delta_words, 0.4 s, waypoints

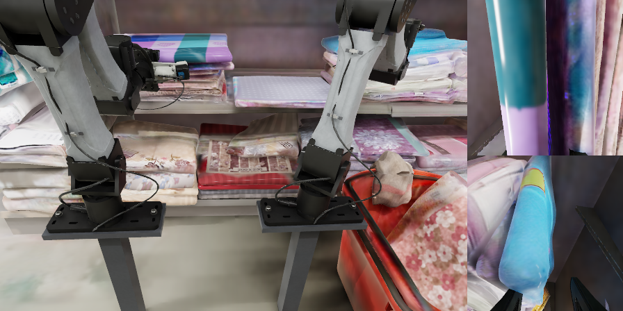R 431 179 864, 24 2 97, -13 -99 5, 50. L -195 204 771, 19 -9 98, 4 100 8, 34. Camera 319, 2 54 84, 100 -3 0

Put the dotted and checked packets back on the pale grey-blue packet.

R down 1 tipaway 0 open 3 L right 1 up 40 near 6 tipaway 3 tipleft 2 close 34
